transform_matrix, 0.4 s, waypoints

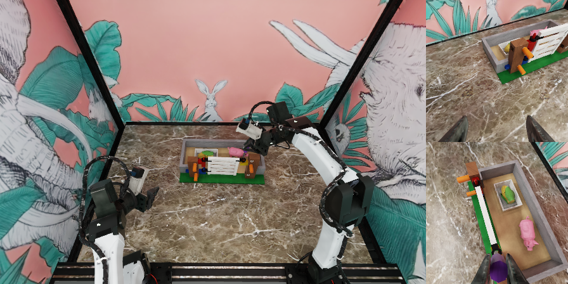R 407 -71 233, 22 63 -74, 94 -33 0, 19. L 253 290 195, 79 -37 -49, -42 -91 0, 64. Camera -106 61 884, 64 0 -77, 1 -100 1
right matrix: 0.241 0.945 0.223 0.407 0.702 -0.328 0.632 -0.071 0.670 0.004 -0.742 0.233; gripper: 0.019
left matrix: 0.442 -0.423 0.791 0.253 -0.208 -0.906 -0.368 0.290 0.873 -0.002 -0.488 0.195; gripper: 0.064

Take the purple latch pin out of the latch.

right matrix: 0.249 0.946 0.208 0.409 0.705 -0.324 0.631 -0.071 0.664 -0.011 -0.747 0.227; gripper: 0.000
left matrix: 0.442 -0.423 0.791 0.253 -0.207 -0.906 -0.369 0.290 0.873 -0.001 -0.488 0.195; gripper: 0.065
